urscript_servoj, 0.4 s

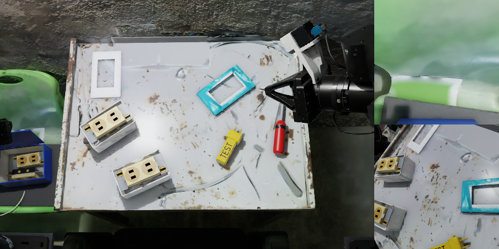R joints 31 79 55 -19 -30 11, 280 -132 844, 27 76 -58, 63 -60 -49, 0. L joints 29 153 48 46 12 18, 344 552 444, 55 6 -83, 12 -99 0, 34. Camera -1 -8 1504, 31 4 -95, 1 -100 -3
servoj([0.5468, 1.3717, 0.9595, -0.3386, -0.5321, 0.2002]) # right
rq_move(255) # right
servoj([0.5140, 2.6696, 0.8356, 0.8086, 0.2160, 0.3223]) # left
rq_move(163) # left

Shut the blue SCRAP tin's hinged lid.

servoj([0.5095, 2.6960, 0.8418, 0.8228, 0.2058, 0.3133]) # left
